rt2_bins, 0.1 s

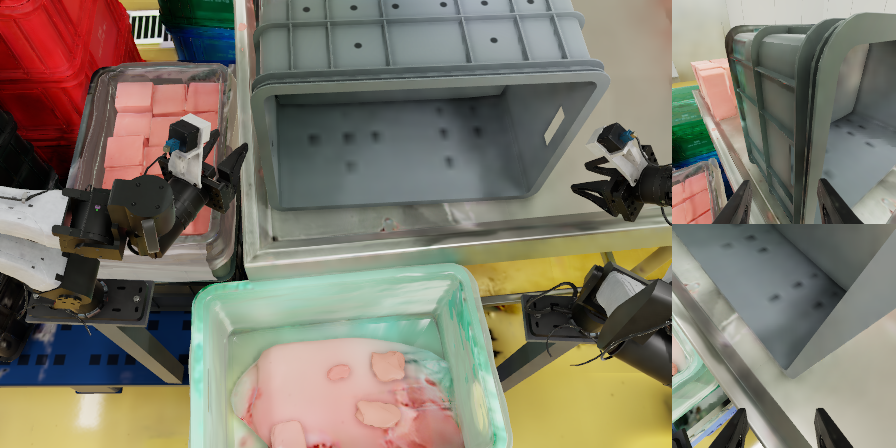R 173 -392 168, 48 59 -65, 83 -54 12, 46. L 153 170 255, 89 -44 -8, -45 -89 -1, 47. Camera -317 7 938, 45 0 -89, 3 -100 2

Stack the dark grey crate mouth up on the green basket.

0 134 124 132 133 127 125 135 128 126 128 128 127 128 131
